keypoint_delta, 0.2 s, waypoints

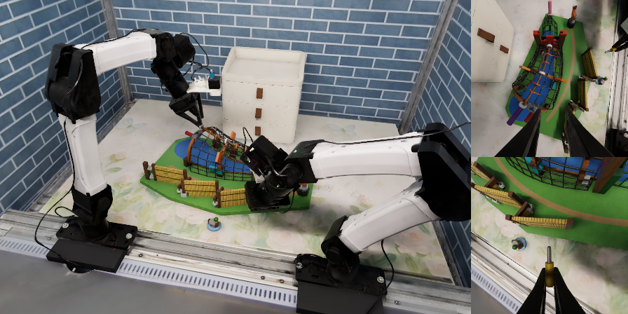R 52 612 584, -29 87 40, 94 19 28, 11. L -106 491 813, 47 88 -5, -6 -2 -100, 37. Camera 704, 0 62 79, 100 0 0

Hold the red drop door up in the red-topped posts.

R521474536450467495424477483 L569522518506499503504497512
